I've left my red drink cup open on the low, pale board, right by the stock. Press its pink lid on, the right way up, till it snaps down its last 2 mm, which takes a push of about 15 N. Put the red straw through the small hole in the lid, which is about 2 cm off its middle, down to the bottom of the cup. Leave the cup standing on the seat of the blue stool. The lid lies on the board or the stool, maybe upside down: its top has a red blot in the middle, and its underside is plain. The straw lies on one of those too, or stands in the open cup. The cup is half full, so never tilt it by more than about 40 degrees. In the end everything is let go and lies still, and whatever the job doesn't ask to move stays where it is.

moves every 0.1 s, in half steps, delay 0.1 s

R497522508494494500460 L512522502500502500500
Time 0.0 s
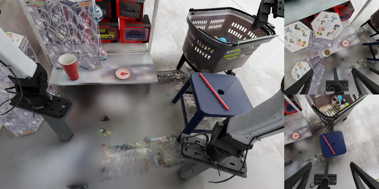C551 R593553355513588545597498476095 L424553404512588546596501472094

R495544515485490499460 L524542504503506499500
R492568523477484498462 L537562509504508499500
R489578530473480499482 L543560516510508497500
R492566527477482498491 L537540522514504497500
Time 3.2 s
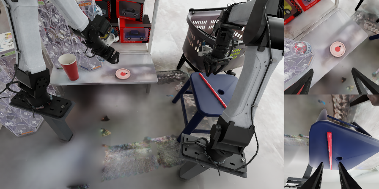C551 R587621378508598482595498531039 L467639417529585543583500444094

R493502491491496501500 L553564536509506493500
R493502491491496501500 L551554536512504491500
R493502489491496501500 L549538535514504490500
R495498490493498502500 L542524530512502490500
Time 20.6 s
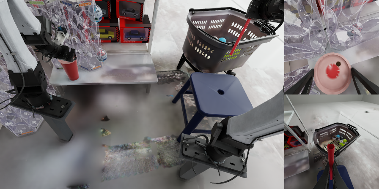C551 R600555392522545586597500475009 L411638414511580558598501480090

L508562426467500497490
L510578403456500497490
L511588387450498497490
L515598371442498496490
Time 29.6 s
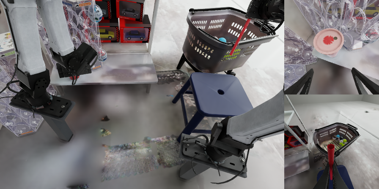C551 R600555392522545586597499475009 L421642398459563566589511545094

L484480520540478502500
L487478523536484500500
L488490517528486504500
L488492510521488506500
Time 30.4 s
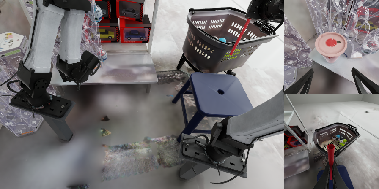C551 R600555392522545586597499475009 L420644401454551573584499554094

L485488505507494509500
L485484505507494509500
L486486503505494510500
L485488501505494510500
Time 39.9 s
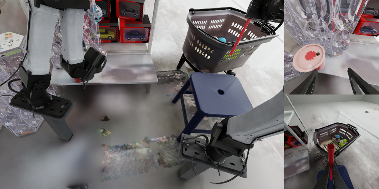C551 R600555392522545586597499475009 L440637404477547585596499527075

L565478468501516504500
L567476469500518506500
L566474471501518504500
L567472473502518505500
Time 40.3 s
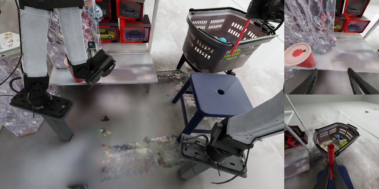C551 R600555392522545586597499475009 L454633400489547587599498513075

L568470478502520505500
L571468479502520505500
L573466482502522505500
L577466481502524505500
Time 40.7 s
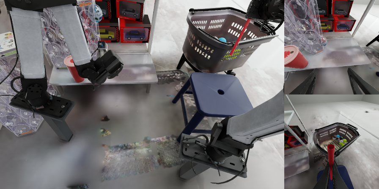C551 R600555392522545586597499475009 L466629396501547588600497501075

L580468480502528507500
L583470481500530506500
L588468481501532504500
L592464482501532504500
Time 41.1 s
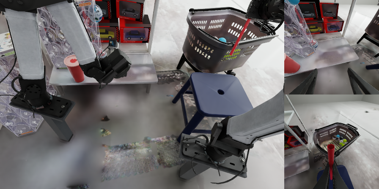C551 R600555392522545586597499475009 L479624394512546588599499487075

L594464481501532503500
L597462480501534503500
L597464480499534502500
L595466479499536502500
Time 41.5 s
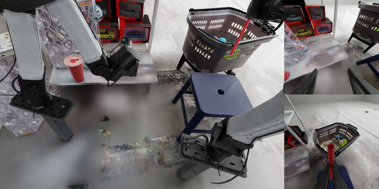C551 R600555392522545586597499475009 L493620392525545585596499473075

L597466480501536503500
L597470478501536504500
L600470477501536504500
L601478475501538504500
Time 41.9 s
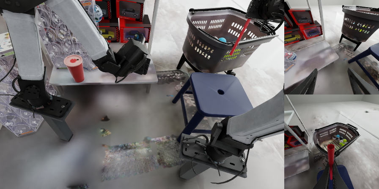C551 R600555392522545586597499475009 L507613390539544581591498458075

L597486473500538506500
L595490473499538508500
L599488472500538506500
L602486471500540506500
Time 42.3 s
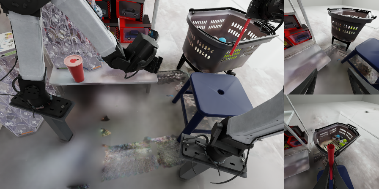C551 R600555392522545586597499475009 L521609388551544574583498444075

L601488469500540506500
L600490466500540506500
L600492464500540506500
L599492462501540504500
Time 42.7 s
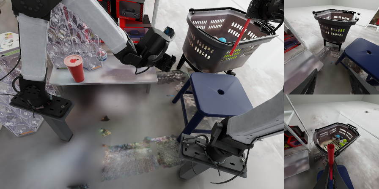C551 R600555392522545586597499475009 L536605386563544564572499431075

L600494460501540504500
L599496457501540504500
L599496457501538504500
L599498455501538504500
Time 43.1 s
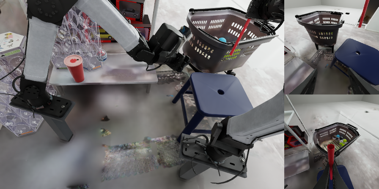C551 R600555392522545586597499475009 L550602382572544553559500420075

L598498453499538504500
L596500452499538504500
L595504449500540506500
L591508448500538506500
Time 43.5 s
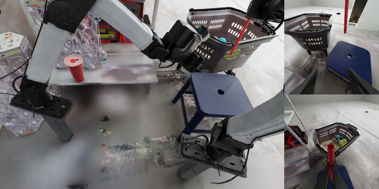C551 R600555392522545586597499475009 L565599379580543542546500411075

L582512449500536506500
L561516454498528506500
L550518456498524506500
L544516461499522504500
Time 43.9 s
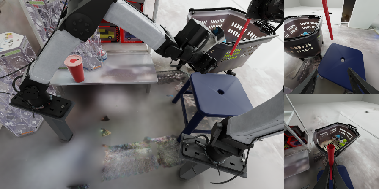C551 R600555392522545586597499475009 L576598374584544531534501406075

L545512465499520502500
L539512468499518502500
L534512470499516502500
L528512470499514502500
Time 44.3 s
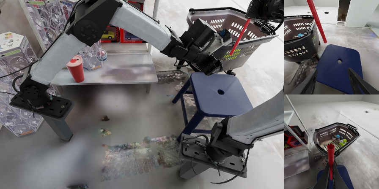C551 R600555392522545586597499475009 L582598372586545525528501404075

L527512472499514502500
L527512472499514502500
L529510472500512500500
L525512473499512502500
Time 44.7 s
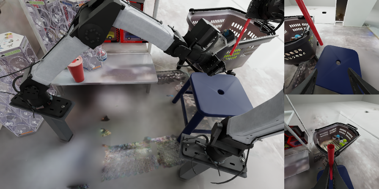C551 R600555392522545586597499475009 L584598371587545522524501403075

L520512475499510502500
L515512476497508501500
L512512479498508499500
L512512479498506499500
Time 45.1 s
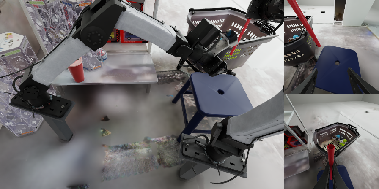C551 R600555392522545586597499475009 L586598370587546520522501402075

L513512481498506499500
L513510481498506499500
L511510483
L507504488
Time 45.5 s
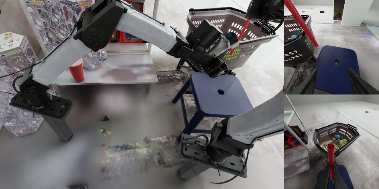C551 R600555392522545586597499475009 L586600368587546519520501402075

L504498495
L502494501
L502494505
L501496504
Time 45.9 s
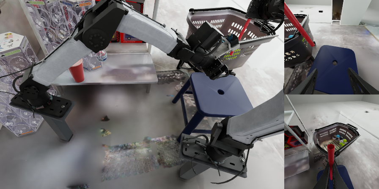C551 R600555392522545586597499475009 L587600367587546517519500402075

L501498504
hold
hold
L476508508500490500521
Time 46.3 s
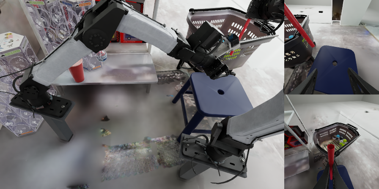C551 R600555392522545586597499475009 L587600367587546517519500402075

L453516513501482498521
L426524518500472500511
L415494524502464494500
L433446527504464482500
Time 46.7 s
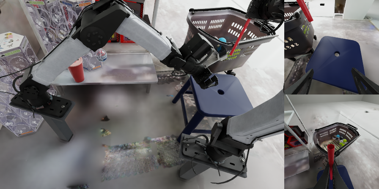C551 R600555392522545586597499475009 L578614367582554521524501403094

L439420527507462475500
L435426527507460475500
L421450529505456481500
L415466529504454484500
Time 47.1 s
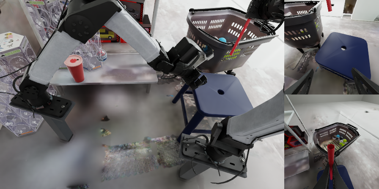C551 R600555392522545586597499475009 L567614370579551535539503408094

L412472532504454484500
L410472531504454484500
L437460526504464482500
L438458524506464483500
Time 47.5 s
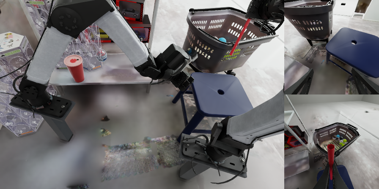C551 R600555392522545586597499475009 L553618373571551549555504417094

L432462524506464483500
L412474525505458487500
L432470522505466487500
L432472524505466487500
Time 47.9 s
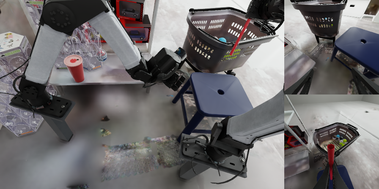C551 R600555392522545586597499475009 L544620376563549560566505425094

L423474523505464487500
L406482523504458489500
L431476520504466489500
L429478521505466487500
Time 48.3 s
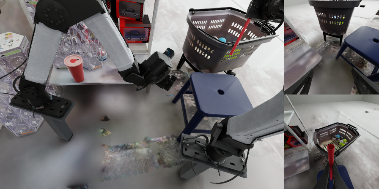C551 R600555392522545586597499475009 L533622378555548568576505435094

L422482523505464487500
L403490522506458489500
L426482518505466491500
L425482519506464489500
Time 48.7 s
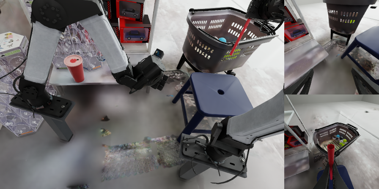C551 R600555392522545586597499475009 L523625381545547576584505447094

L416484521505462491500
L396496522506458494500
L415494518506466496500
L412496519507466498500
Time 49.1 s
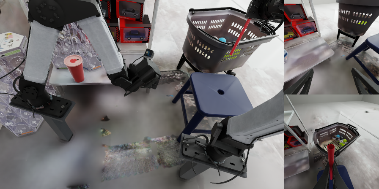C551 R600555392522545586597499475009 L514626383536546581591502459094

L407496522507462498500
L390502522507458498500
L408496520506466500500
L403496522506464500500
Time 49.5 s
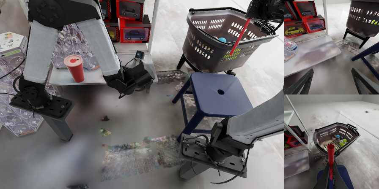C551 R600555392522545586597499475009 L504630384525546585596502471094

L400496523509462499500
L385502524508456501500
L376506525510454502500
L372508524509454503500
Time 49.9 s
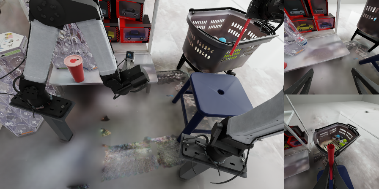C551 R600555392522545586597499475009 L493632387513545588599500486094

L368510522509454505500
L367514520508456507500
L366516517509456510500
L365520515509458512500
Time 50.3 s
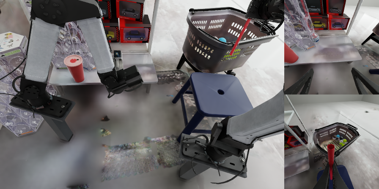C551 R600555392522545586597499475009 L479635391496545589600497506094

L393512508508468513500
L393508508508468513500
L392508510508468513500
L376512512507462515500
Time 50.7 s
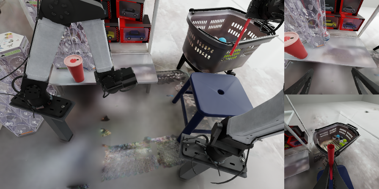C551 R600555392522545586597499475009 L468639394483545587598495521094

L394506504506472517500
L397504503506472517500
L393504502507472515500
L379508505506466517500
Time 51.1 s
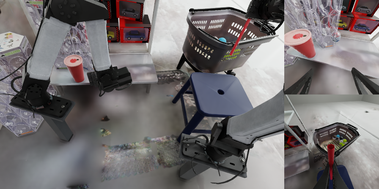C551 R600555392522545586597499475009 L456642396470546584593496536094

L371510509506464517500
L388506508507468515500
L404502506508474513500
L425496502508480513500
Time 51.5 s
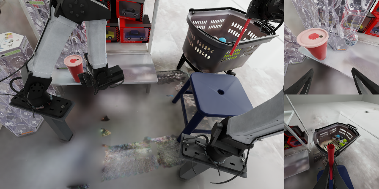C551 R600555392522545586597499475009 L441647399455545577585498552094

L434494499506486513500
L441492500505488515500
L444492497505490515500
L448492496502492518500
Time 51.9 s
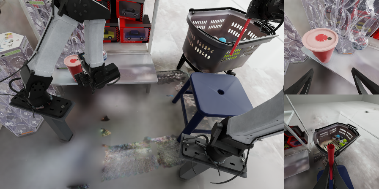C551 R600555392522545586597499475009 L435649401449545574581495559094

L451490495502494518500
L454486492501494520500
L456488492499494519500
L456490492499496519500
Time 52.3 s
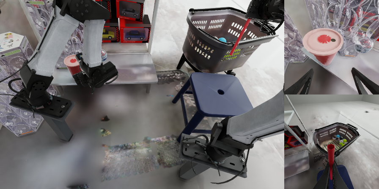C551 R600555392522545586597499475009 L432650402448545573579493561094

L454490492499496521500
L459488489499496519500
L466486488499498519500
L469484485499498519500
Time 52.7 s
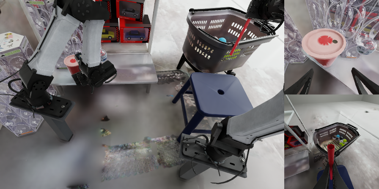C551 R600555392522545586597499475009 L431651403447544572578493562094

L468484484497498520500
L466484481497498520500
L464484481497498520500
L469486485498498518500
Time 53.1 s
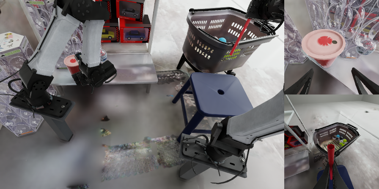C551 R600555392522545586597499475009 L430650403446543572578494562094

L480488491500498513500
L491492497500498506500
L496496499
hold
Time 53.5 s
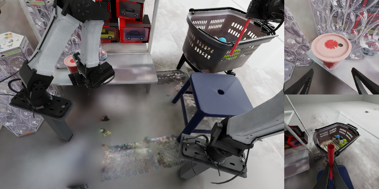C551 R600555392522545586597499475009 L426649401443540571578500563094

hold
L503500503
L503500503
L503500503
L504500501
L504500501
L504500501
L504500501
L500502506
L497504509
L491506512
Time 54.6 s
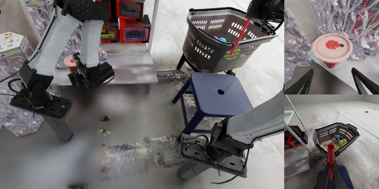C551 R600555392522545586597499475009 L426649402442540571577500563094

L490510511
L488512510
L488516510495504502500
L488520510494504504500
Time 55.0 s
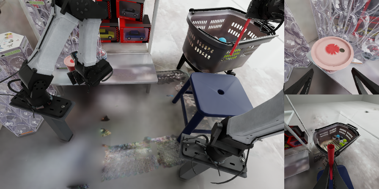C551 R600555392522545586597499475009 L424648404441539571577497564094

L488522510492504504500
L487520512493504502500
L487520512494504500500
L487520512494506500500
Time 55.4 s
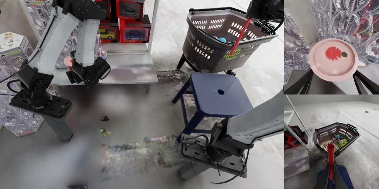C551 R600555392522545586597499475009 L422649406440538571576498565094

L488520515494506500500
L490518516494506500500
L492516516494506500500
L495516513494508500500
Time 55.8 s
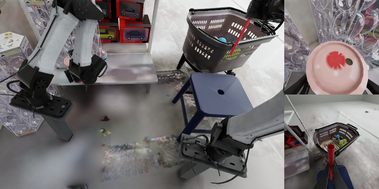C551 R600555392522545586597499475009 L419650409440538570575499566094

L496516511494508500500
L496518511494508498500
L497516508494506498500
L498516506494506498500
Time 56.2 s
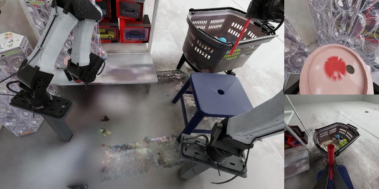C551 R600555392522545586597499475009 L417650411440538570576499565094

L501516504494506500500
L501516503494506500500
L503516499494506498500
L504516499496506499500
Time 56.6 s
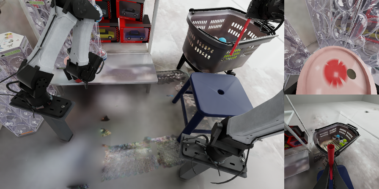C551 R600555392522545586597499475009 L416650412440538570576499565094

L503516497496506499500
L503516497494506498500
L503514497496504499500
L503506499
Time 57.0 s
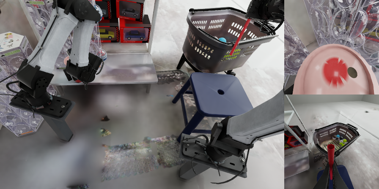C551 R600555392522545586597499475009 L417651412441539571577500564094

L500504500
hold
hold
hold
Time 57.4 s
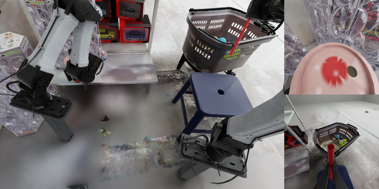C551 R600555392522545586597499475009 L417652412442540571578500563094

hold
L499500497499500502473
L499500497500500500473
L498500499500500500486
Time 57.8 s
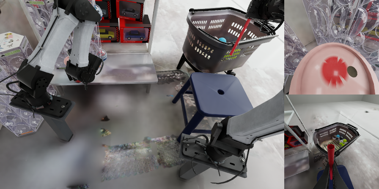C551 R600555392522545586597499475009 L417652412442540571578500563080

L499500497500500500491
L499500497500500500491
L499500497500500500491
L501490498
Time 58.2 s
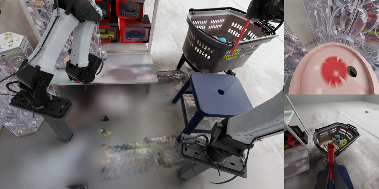C551 R600555392522545586597499475009 L417652412442540571578500563077

L501480496
L503470497
L507460498
L511456506
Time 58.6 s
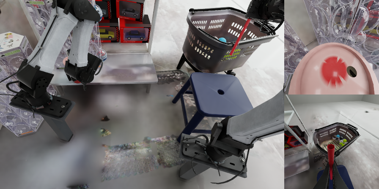C551 R600555392522545586597499475009 L416651410442542570578503562077

L513456511510498497490
L511466510510498497490
L509474510510498497490
L509476510510496497490
